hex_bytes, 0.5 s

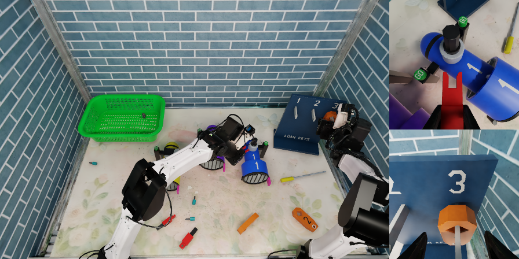R 532 683 583, 20 34 92, 98 0 -21, 72. L 169 756 486, 51 79 34, 57 -2 -82, 24. Camera 886, 0 78 63, 100 0 0

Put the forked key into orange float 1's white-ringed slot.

8057FD8A28008008003DB8197FE7F7805813806FFF
